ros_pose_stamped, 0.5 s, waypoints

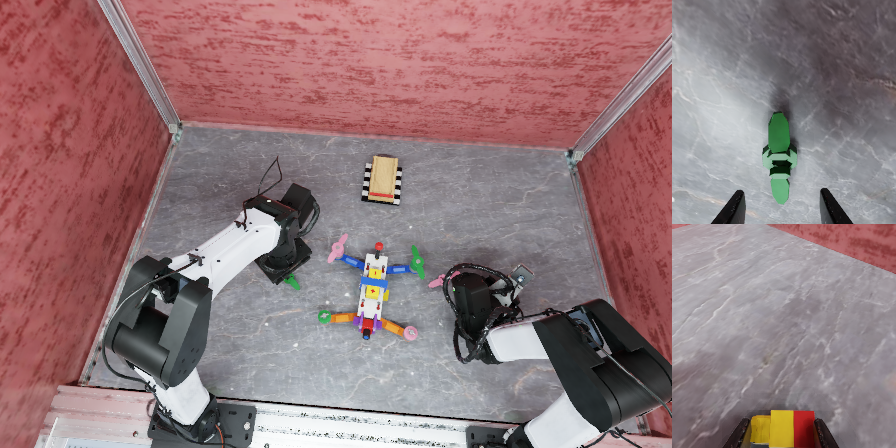R 329 -318 19, 67 -63 -40, -69 -73 -2, 35. L 310 180 51, 0 1 -100, 72 -69 0, 44. Camera 25 54 827, 47 3 -88, 8 -100 1
right_pose: {position: {x: 0.3286, y: -0.3180, z: 0.0190}, orientation: {x: 0.775, y: -0.314, z: 0.511, w: 0.197}}
right_gripper: {position: 0.0352}
left_pose: {position: {x: 0.3097, y: 0.1801, z: 0.0513}, orientation: {x: -0.920, y: -0.392, z: -0.003, w: 0.003}}
left_gripper: {position: 0.0439}

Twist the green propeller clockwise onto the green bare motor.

right_pose: {position: {x: 0.3271, y: -0.3188, z: 0.0150}, orientation: {x: 0.778, y: -0.311, z: 0.507, w: 0.203}}
right_gripper: {position: 0.0265}
left_pose: {position: {x: 0.3097, y: 0.1801, z: 0.0512}, orientation: {x: -0.920, y: -0.392, z: -0.003, w: 0.003}}
left_gripper: {position: 0.0429}
